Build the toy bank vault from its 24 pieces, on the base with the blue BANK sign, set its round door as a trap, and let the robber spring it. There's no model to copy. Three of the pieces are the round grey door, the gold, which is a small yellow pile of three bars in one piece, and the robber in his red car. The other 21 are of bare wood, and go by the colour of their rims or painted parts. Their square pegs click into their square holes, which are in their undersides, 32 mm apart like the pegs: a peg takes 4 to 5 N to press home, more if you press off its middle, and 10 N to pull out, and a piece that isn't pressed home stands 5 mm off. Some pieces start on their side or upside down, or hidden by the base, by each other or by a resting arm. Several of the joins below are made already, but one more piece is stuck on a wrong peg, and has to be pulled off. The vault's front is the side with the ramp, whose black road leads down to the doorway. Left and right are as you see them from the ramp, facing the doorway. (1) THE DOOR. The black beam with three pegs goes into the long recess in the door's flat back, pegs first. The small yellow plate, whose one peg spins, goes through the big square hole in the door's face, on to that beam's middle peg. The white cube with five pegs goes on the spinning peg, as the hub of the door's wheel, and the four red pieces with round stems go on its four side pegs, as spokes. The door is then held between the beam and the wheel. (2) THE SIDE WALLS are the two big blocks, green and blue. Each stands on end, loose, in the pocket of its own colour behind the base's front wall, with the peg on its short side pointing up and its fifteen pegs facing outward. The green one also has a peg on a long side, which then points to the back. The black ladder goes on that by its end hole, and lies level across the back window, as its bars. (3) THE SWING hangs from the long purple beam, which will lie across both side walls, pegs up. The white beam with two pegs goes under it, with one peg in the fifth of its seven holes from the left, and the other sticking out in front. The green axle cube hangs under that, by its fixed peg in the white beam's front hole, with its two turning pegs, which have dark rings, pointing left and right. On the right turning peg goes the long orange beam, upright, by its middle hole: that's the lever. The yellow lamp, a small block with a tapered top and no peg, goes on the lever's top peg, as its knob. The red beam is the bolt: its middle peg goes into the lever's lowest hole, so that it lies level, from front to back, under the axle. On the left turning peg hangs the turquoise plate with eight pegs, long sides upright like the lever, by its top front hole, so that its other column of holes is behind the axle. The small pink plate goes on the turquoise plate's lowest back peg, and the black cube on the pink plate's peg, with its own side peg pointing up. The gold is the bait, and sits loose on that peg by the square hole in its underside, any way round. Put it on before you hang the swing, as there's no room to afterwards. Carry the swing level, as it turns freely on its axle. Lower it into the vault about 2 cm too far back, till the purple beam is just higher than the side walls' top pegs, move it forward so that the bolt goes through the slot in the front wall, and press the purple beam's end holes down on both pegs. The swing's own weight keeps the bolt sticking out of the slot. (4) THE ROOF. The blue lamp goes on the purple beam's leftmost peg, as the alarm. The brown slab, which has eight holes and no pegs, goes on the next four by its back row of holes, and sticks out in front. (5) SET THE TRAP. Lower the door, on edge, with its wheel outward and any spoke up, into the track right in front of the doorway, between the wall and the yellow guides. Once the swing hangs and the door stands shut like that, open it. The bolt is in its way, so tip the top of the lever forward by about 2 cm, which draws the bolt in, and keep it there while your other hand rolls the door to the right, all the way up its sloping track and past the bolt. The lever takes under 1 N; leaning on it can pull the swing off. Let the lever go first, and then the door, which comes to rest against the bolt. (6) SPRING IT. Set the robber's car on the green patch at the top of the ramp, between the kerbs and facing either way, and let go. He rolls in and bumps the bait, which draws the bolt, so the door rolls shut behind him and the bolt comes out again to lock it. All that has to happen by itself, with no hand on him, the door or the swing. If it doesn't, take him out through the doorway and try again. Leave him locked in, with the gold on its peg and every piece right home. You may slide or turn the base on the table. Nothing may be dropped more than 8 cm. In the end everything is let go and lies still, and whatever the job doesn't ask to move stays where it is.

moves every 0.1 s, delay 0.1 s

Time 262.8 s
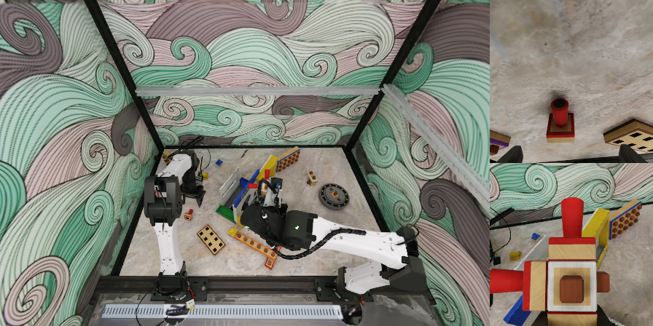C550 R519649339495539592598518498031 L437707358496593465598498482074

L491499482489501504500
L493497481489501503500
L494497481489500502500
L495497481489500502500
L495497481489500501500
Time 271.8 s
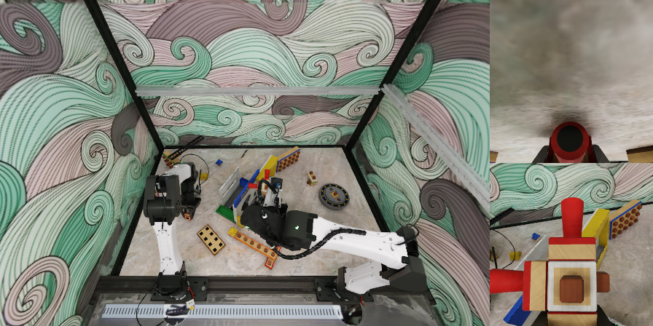C550 R519649339495539592598518498031 L432718347492589454598499481031

L500498501502500500469
L500498501
L500498501
L500498501
L500498501
L500497501
L500497501
L500497501
L500497501
L500497501
L500498501
hold
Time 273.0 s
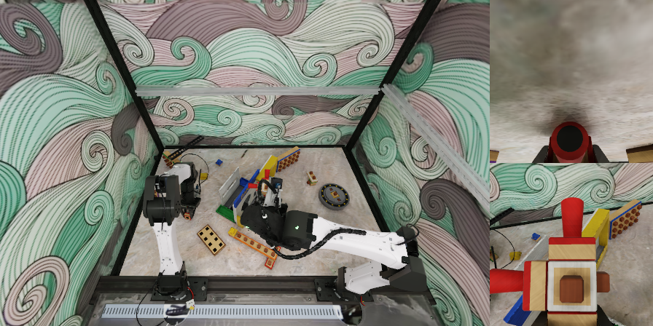C550 R519649339495539592598518498031 L432717348492589456598500481031

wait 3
R500499498499497499490 L500492500
R499498497498495498490 L500483500
R499496494497490498490 L502469501
R498496492496487497490 L504457504501500499490
R496496490496484496490 L511454512506499497490
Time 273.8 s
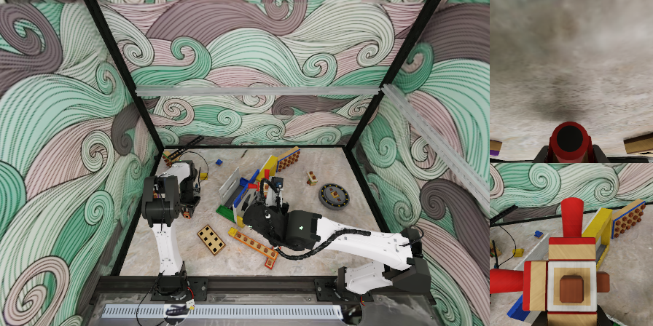C550 R520648337489541590598518504031 L432711349492590457598500481031

R494497490497483495490 L518457517508498495490
R493499490497484495490 L523465517508497493490
R492499490498483495490 L529469519509497491490
R492497489499482496490 L534471520510496490490
R492495489500481496490 L537469523512496489490
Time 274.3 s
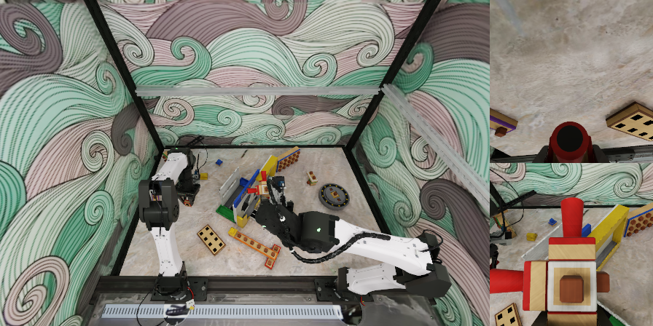C550 R519645334476545586597514520031 L436699356496595469598498482031

R493496492500486497490 L529476517510496491490
R491496492501485497490 L530475516510496490490
R491498492501484497490 L532473517510496489490
R491497490501482497490 L537468523513497487490
R492495492501486498490 L531474518510497490490
